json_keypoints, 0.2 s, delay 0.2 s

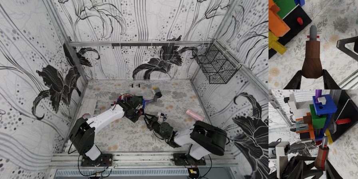R 248 -25 132, 76 64 -12, -18 2 -98, 42. L 244 56 127, 17 -25 -95, -64 -76 8, 37. Camera -129 58 895, 64 0 -77, -1 -100 -1
{"right": {"points": [157.2, -102.3, 147.3, 253.5, -25.8, 163.1, 242.2, -24.3, 101.8]}, "left": {"points": [223.4, 85.8, 241.0, 225.3, 34.2, 128.9, 262.1, 77.9, 124.1]}}

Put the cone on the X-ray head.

{"right": {"points": [157.1, -102.3, 147.3, 253.3, -25.8, 162.9, 242.0, -24.4, 101.7]}, "left": {"points": [232.6, 75.7, 256.7, 251.4, 30.8, 146.5, 264.3, 45.9, 144.4]}}
